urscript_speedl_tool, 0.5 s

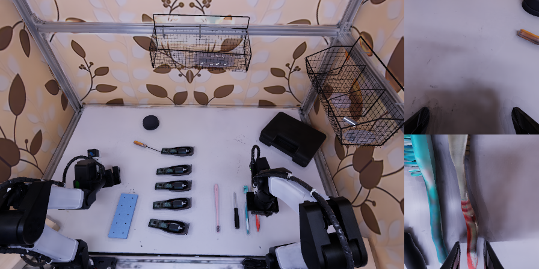R 200 842 333, -1 100 0, 100 1 -6, 23. L -384 834 492, -6 64 76, 99 -7 14, 93. Camera 862, 0 77 64, 100 0 0

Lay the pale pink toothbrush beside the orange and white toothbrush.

speedl(in_tool([0.000, 0.001, -0.012, 0.00, 0.00, 0.00]), a=5) # right
rq_move(188) # right
speedl(in_tool([0.000, 0.000, 0.000, 0.00, 0.00, 0.00]), a=5) # left
rq_move(0) # left
